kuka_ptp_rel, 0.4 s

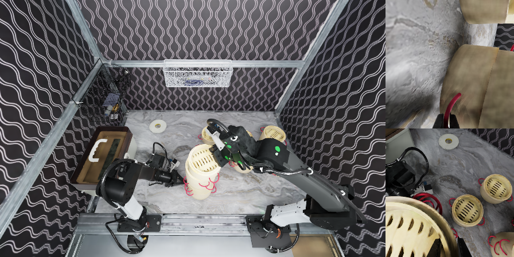R joints 61 80 99 -65 15 14, 212 -25 347, 55 46 -70, 65 -76 0, 18. L joints -8 95 26 -2 60 -22, 194 104 27, -6 -88 -48, -1 -48 88, 7. Camera -115 57 895, 62 0 -79, 0 -100 0

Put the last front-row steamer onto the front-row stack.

R: PTP_REL {A1 0.16, A2 0.05, A3 0.15, A4 -0.17, A5 0.01, A6 -0.35}
R: GRIP(0.0)
L: GRIP(4.9)
